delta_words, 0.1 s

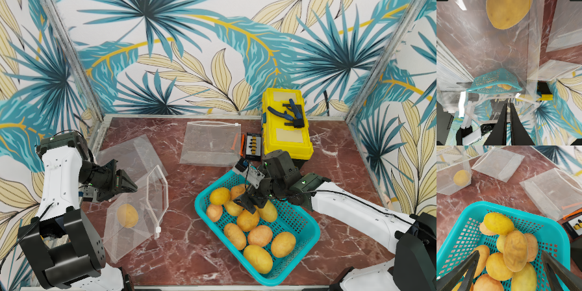R 101 721 407, -59 72 35, 52 0 86, 92. L -229 668 374, 61 78 13, -18 -2 98, 4. Camera 875, 2 78 63, 100 -3 0

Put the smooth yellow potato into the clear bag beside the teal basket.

R right 26 down 12 near 5 tipnear 3 cw 4 tipright 4 open 1 L right 0 tipaway 0 close 4
